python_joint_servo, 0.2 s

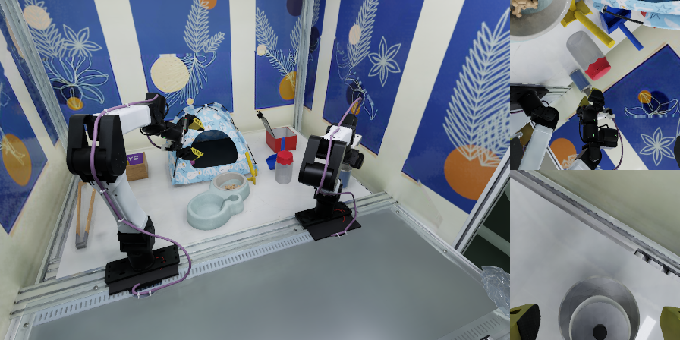R joints -47 39 29 -40 5 7, 139 -483 113, 35 -53 -77, -84 -55 0, 72. L joints -22 79 67 -40 49 -94, 267 60 242, 9 -85 -52, 78 -27 57, 93. Camera -586 180 670, 78 -30 -55, -35 -94 0
right.servo_j([-0.828, 0.688, 0.504, -0.692, 0.089, 0.127])
right.gripper.move(0.072)
left.servo_j([-0.388, 1.380, 1.172, -0.694, 0.850, -1.634])
left.gripper.move(0.093)

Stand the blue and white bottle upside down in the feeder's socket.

right.servo_j([-0.828, 0.688, 0.504, -0.691, 0.089, 0.127])
right.gripper.move(0.066)
